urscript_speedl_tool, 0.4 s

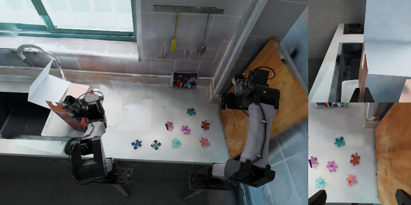R 356 663 429, 1 89 46, 100 2 -5, 92. L -418 753 449, -97 9 21, 21 -5 98, 6. Camera 967, 2 84 54, 100 -2 0

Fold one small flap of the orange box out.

speedl(in_tool([0.000, 0.000, 0.000, 0.00, 0.00, 0.00]), a=5) # right
rq_move(0) # right
speedl(in_tool([-0.007, -0.044, 0.001, -0.03, 0.00, -0.97]), a=5) # left
rq_move(241) # left
